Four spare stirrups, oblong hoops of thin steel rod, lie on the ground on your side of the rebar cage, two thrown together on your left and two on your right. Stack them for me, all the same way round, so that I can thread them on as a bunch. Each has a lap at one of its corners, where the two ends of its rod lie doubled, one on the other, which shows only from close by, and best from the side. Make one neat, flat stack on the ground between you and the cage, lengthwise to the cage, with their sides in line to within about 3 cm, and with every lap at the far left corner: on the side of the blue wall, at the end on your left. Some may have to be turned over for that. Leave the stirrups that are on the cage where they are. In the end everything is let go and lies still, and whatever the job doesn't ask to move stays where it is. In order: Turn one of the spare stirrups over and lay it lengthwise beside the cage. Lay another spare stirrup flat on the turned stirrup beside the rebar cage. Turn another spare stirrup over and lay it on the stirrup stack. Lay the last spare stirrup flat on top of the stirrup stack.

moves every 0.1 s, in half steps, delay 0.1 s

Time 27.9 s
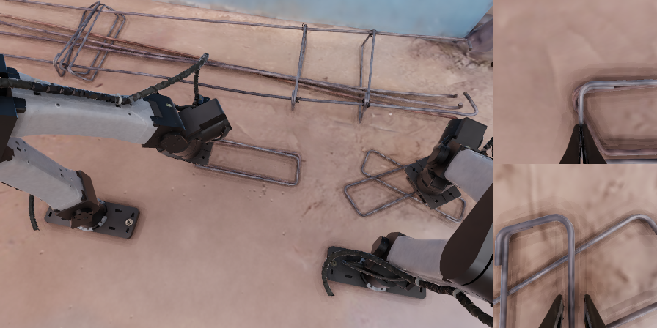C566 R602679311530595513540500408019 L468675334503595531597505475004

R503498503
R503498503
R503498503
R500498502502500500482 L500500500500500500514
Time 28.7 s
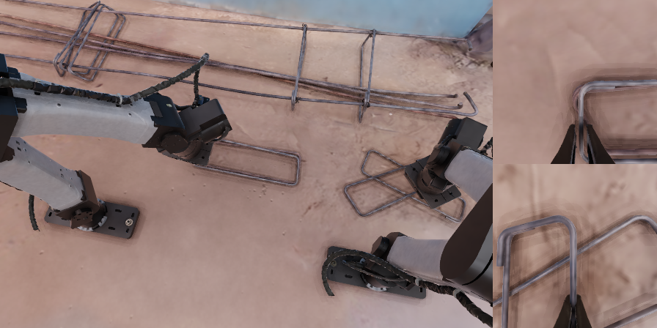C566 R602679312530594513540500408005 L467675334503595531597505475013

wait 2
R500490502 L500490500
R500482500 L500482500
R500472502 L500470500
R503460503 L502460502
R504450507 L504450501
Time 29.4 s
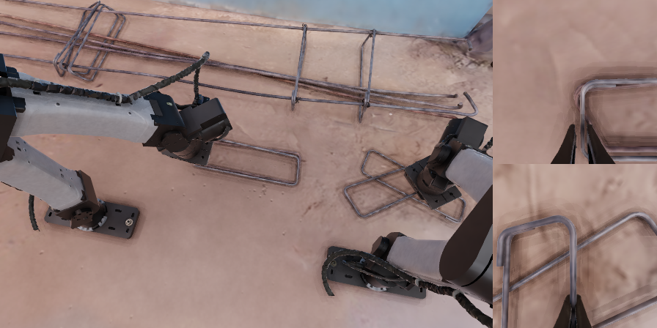C566 R601677311529595512540499408005 L467673334502595530597506475013

R505446505 L502446500
R479426509510502508495 L506416499501506487526
R454408515516504517495 L510386498501512479526
R404408528529508538495 L522374497507524459514
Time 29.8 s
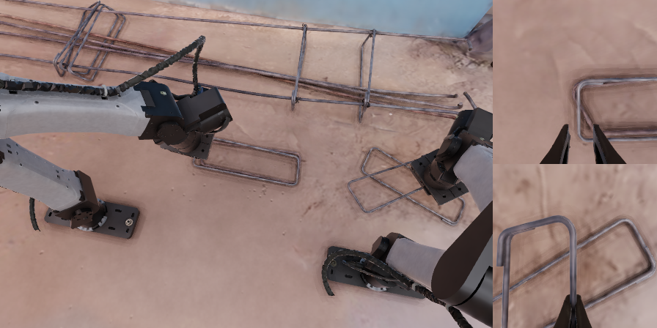C566 R600668312528595515539503408005 L469663335508595531597500474039

R359422537536508557495 L532382497510536446500
R325442534530510579495 L535402490520548442500
R313448535525510591495 L545414490527556438500
R310444541516510597495 L555416489539560438500
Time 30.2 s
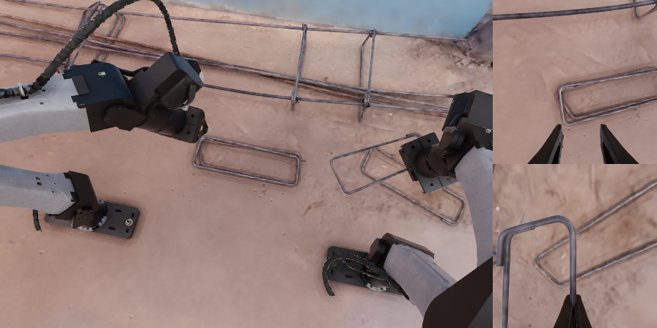C566 R579658319501595531534529410005 L473645335540585534588475459039

R309436546511510600495 L565404495548562433500
R310430548501506602495 L571390498562564432500
R310428550489504605495 L572380502574564430500
R309426552477498604495 L574372499585562431500
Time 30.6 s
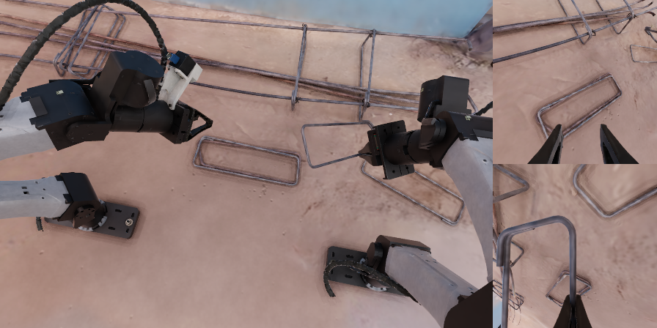C566 R551651324459586531516540410005 L479635334571561535564465432039

R309418554470494603495 L571364496595560429500
R310412556461490599495 L564364493596552435500
R311406552454486595495 L554364492595546439500
R330410545454482584495 L541380491579534449500
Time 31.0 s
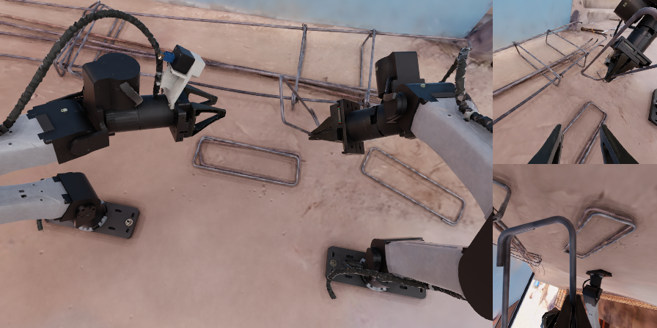C566 R523645332425565512505524403005 L488623335591527531537480409039

R350414536453480574495 L528400487564526459500
R392424523462482558495 L513424487547518471500
R421434514471484546495 L505444487532512478500
R453446503483490533495 L500460490521508485500
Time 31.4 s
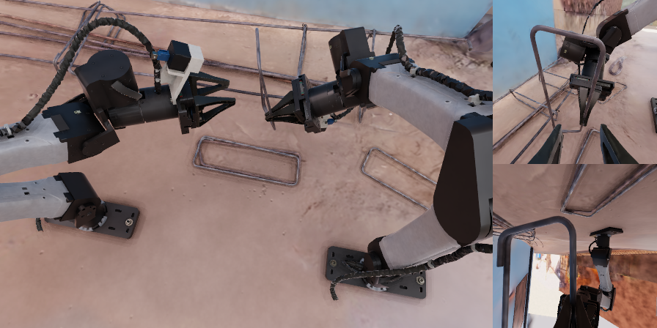C566 R504638338410544495508505400005 L492614335596509526527496404039

R473456498491492523495 L500472490516506488500
R483466496496494517495 L498480492514504491500
R485470497499494515495 L498482492512504491500
R487474495499494513495 L499484494509502494500
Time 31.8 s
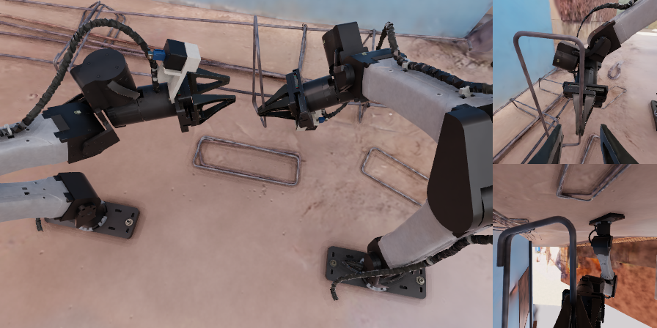C566 R503636338408539493508501400005 L492613335597505525525499403039

R487474495501494512495 L499486496507502494500
R487478497502494510495 L499490496
R491484498502496508495 L498494498
R496492501
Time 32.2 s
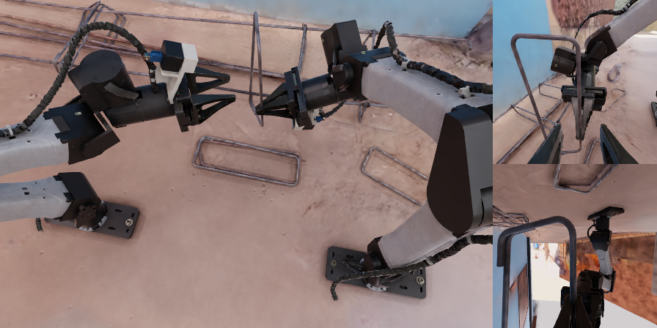C566 R501633338407535491510501401005 L492611334597502524524501403039

hold
hold
hold
hold
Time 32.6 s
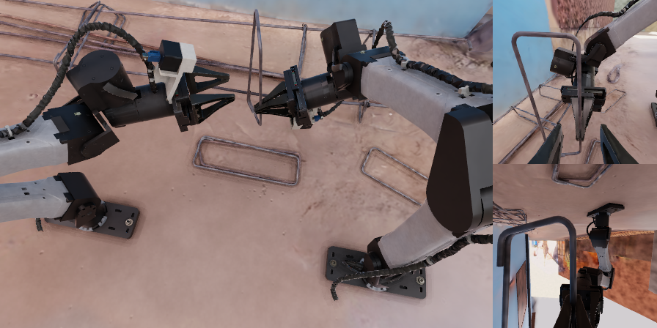C566 R501633338406534490511501401005 L492611334597501524524501403039

hold
L522502505498496500500
L543500509500494500500
L557498516500492498500
L562482519503492495500
L546460520506490490500
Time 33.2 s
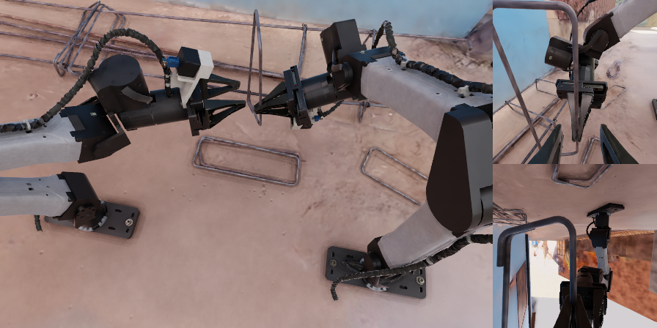C566 R501633338406534490511501401005 L498616335597507525525499403039

L537452518508492488500
L528458514508494488500
L527468512504496491500
L529474510503498493500
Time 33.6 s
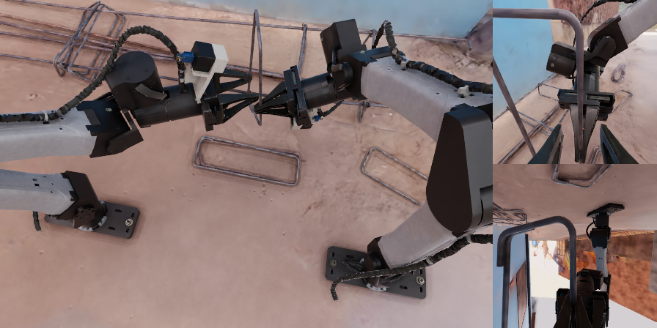C566 R501633338406534490511501401005 L502614337596504527527501404039

L531472509503498493500
L526470506503498493485
L519474504503498493485
L515474503503498493483
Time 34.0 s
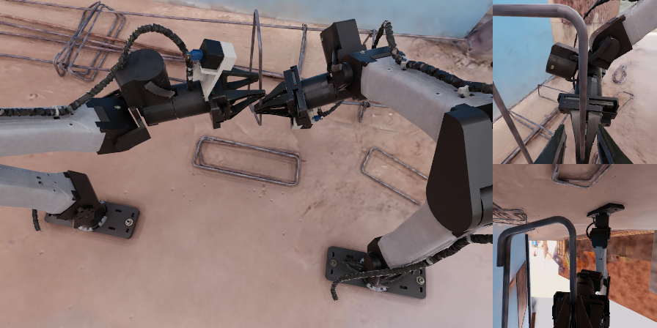C566 R501633338406534490511501401005 L505614338596504527527501404025

L513476503503498495491
L513478501503498495479
L513478501503500495484
L509482504501498496495
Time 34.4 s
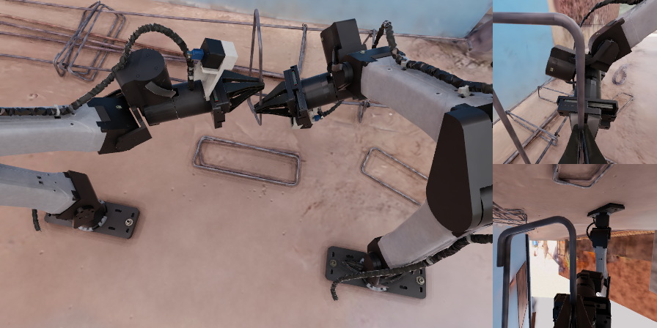C566 R501633338406534491511502401005 L505613338596503528528501404005

R499502496 L509482502501500496495
R497502495 L506482501501500496495
R497502495 L504482501
R497502495 L504482501
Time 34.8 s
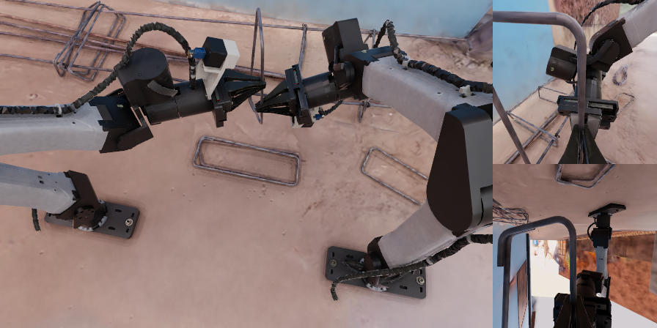C566 R501633338406533491510502401005 L506613338596503528528501404005

R497502495 L504482501
R497502495 L504484499
R495502495 L504484499
R495502495 L504484499
R497502495 L504484499
R497502495 L504484499
R497502495500498498517 L504484499
R497502495500498498517 L504484499
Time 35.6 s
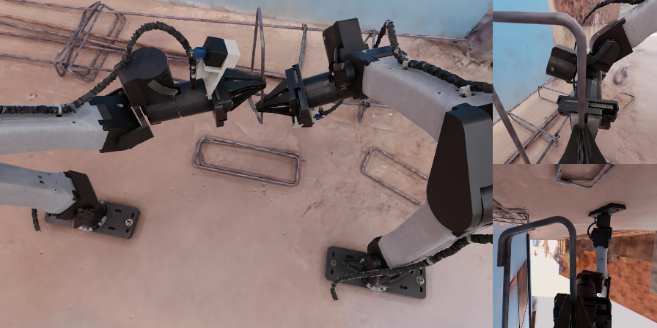C566 R501633338406533491510502401007 L506613338596503528528501404005

R497502495500498498514 L502484500
R499504496 L498490500
R503506497 L496496501
R502506498 L496498501
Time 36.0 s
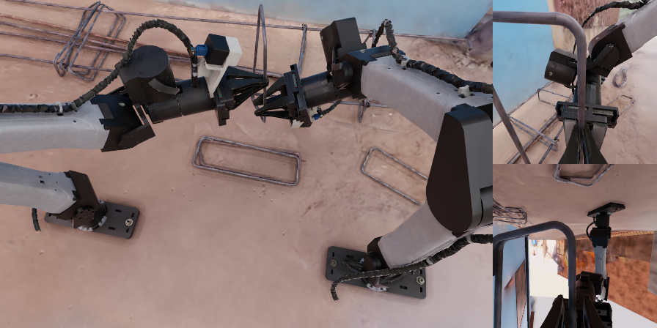C566 R501632338406533490511502401021 L507611338596502527527501404005

R522504505498508498500 L487498497
R542504511500516498500 L476502495500498500495
R580512508500528492515 L475518487497498515495
R610516504503538485515 L474540483493498530495
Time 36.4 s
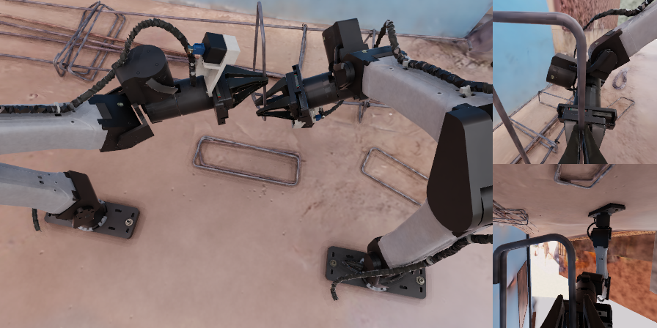C566 R505634339406534494506500400028 L505608337596499528528502404005

R633524480509544469508 L490584482486500563495
R640536458512546454500 L506614482481502588495
R646554440507546441500 L515630474481508605495
R651566434499544434500 L509654469480510618495
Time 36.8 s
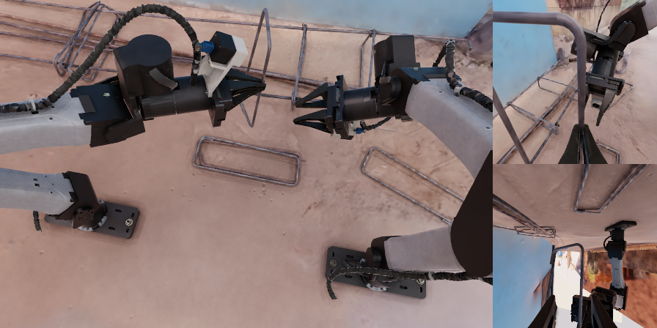C566 R526637335415549520481507402035 L508613335593526526526504404005

R657576431490542430500 L492678465482516627495
R659582424483540428500 L475682461483520633495
R659582416476538430500 L459674456487526632495
R658580412470536431500 L452660453489530630495
